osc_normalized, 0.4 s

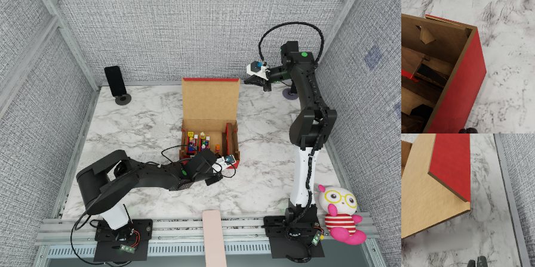R 519 -177 227, 24 81 -53, 93 -5 35, 0. L 216 -59 56, 42 -64 -64, -91 -35 -24, 0. Camera -144 30 856, 55 -1 -84, -2 -100 0

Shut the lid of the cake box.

[0.021, 0.088, -0.055, 0.004, 0.006, -0.002, 1.00, 0.001, 0.001, -0.002, 0.000, 0.000, 0.000, 0.99]
